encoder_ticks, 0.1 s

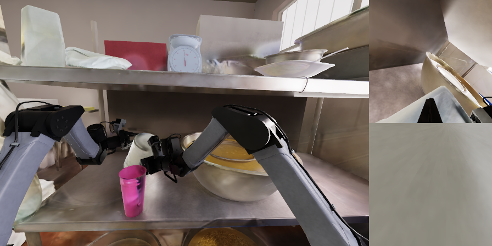R joints 44 129 78 34 3 0, 444 118 91, 71 63 -31, 66 -75 0, 86. L joints 3 131 74 77 63 -56, 524 185 189, 46 -88 13, -73 -29 62, 0. Camera -140 -6 391, 98 -5 -19, -5 -100 3
2552,3518,2935,2434,2078,2049,86,2078,3537,2890,2920,2767,1412,0

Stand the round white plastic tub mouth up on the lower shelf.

2553,3497,2913,2444,2092,2050,86,2069,3531,2882,2926,2782,1403,0
